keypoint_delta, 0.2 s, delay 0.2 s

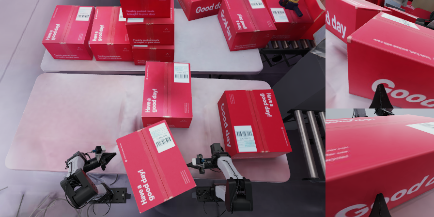R 146 1121 167, -96 27 -5, -5 3 100, 0. L -271 1110 227, 84 26 48, 53 -27 -80, 0. Camera 1248, 1 91 42, 100 -1 0

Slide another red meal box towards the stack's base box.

R489501486499488483497491483
